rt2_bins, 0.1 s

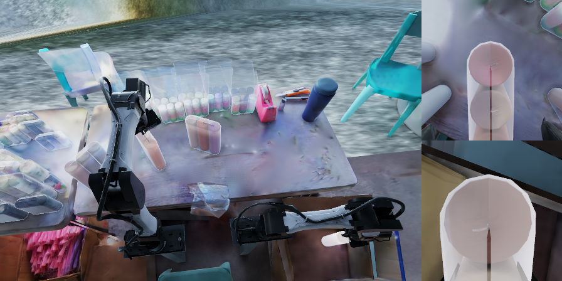R -32 -654 -232, 1 -27 -96, -100 -5 0, 48. L 359 213 230, 28 17 -95, 51 -86 -1, 92. Camera -148 -11 941, 52 -3 -85, -10 -99 -3

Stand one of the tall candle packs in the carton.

0 128 128 126 128 128 128 245 128 128 128 128 128 128 0
